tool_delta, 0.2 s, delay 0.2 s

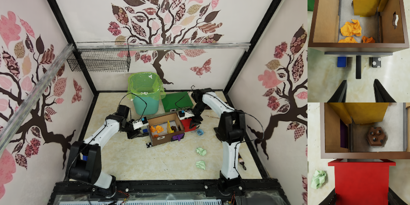R 219 785 479, -36 89 -26, -26 17 95, 60. L -95 777 415, 55 82 17, 27 1 -96, 42. Camera 889, -1 76 64, 100 1 0

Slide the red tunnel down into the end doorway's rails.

R501509501501501500458 L500500500500500500499
